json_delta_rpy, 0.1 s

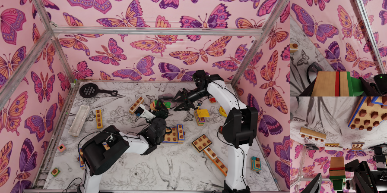R 416 -95 170, -7 77 -64, -99 -13 -5, 53. L 398 7 196, 100 1 0, 0 -50 87, 63. Camera -116 71 879, 64 -1 -77, 0 -100 1

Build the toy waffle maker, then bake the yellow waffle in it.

{"right": {"position": {"x": 0.1, "y": 0.1, "z": -0.4}}, "left": {"position": {"x": -0.2, "y": 0.0, "z": -0.4}, "grip": 0.52}}
